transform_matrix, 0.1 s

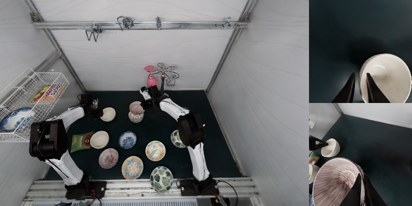R 493 21 122, 41 62 -67, 60 -74 -31, 9. L 457 339 62, 49 -3 -87, 14 -98 11, 26. Camera -62 -61 798, 64 -1 -76, -1 -100 0
right matrix: 0.689 0.599 0.408 0.493 0.276 -0.737 0.617 0.021 0.670 -0.312 -0.673 0.122; gripper: 0.009
left matrix: 0.858 0.140 0.494 0.457 0.176 -0.984 -0.028 0.339 0.482 0.111 -0.869 0.062; gripper: 0.026

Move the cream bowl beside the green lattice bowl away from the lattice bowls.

right matrix: 0.709 0.594 0.380 0.491 0.292 -0.738 0.608 0.025 0.641 -0.320 -0.697 0.093; gripper: 0.000
left matrix: 0.870 0.134 0.475 0.453 0.168 -0.985 -0.029 0.338 0.464 0.105 -0.880 0.060; gripper: 0.027
